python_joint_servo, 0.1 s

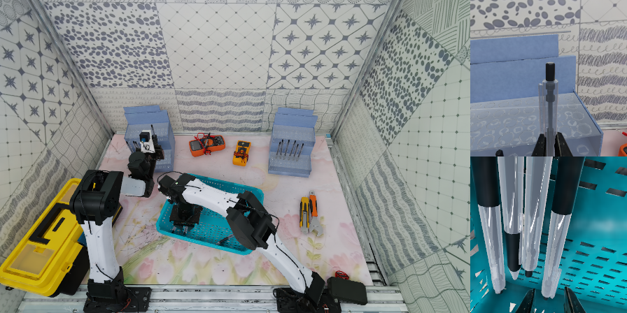R joints 57 140 122 -71 -13 59, 231 116 31, -19 13 -97, -5 -99 -13, 25. L joints -5 124 61 69 -5 5, 572 275 162, 100 2 8, 2 -100 -6, 9. Camera -115 -67 888, 63 0 -78, 0 -100 1
right.servo_j([1.001, 2.444, 2.133, -1.244, -0.221, 1.026])
right.gripper.move(0.025)
left.servo_j([-0.084, 2.159, 1.059, 1.204, -0.094, 0.081])
left.gripper.move(0.009)

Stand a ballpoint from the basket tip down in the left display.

right.servo_j([1.003, 2.462, 2.110, -1.203, -0.222, 1.025])
left.servo_j([-0.081, 2.194, 1.050, 1.231, -0.079, 0.086])
left.gripper.move(0.000)
